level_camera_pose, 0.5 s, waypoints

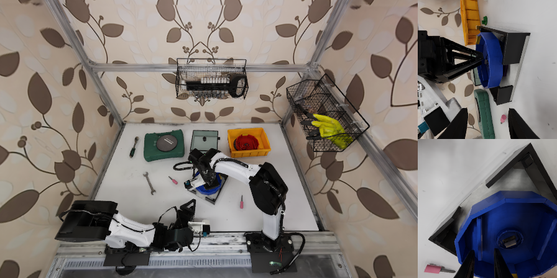R 2 805 361, 0 100 1, -31 -1 95, 24. L -70 791 257, 39 31 87, -12 95 -29, 47. Camera 885, 0 78 63, 100 0 0
R501701340500600501469499595024 L482698314539531587488595471047

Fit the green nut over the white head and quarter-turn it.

R517694352501600500480500598041 L482698314538531587488595471047
